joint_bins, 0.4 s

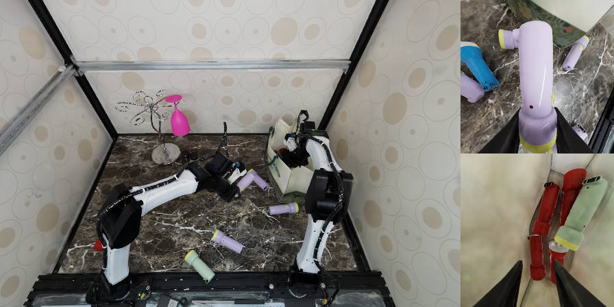R joints -8 118 104 -64 -16 -13, 445 -320 120, 24 25 -94, 14 -96 -22, 48. L joints -49 114 91 -35 15 -3, 308 -89 116, 16 -54 -83, -77 -60 24, 44. Camera -120 -59 878, 64 -2 -77, -1 -100 1

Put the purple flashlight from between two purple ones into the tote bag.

132 118 150 103 144 142 127 131 119 114 150 134 103 79
